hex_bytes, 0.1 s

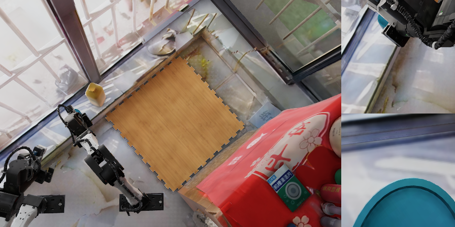R -283 1555 242, -28 81 51, 84 -6 55, 54. L -351 1247 29, 25 78 58, 92 0 -40, 93. Camera 1747, 12 98 17, 99 -12 0

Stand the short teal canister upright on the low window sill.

7EF80180F8008008007C9800800800800800800000
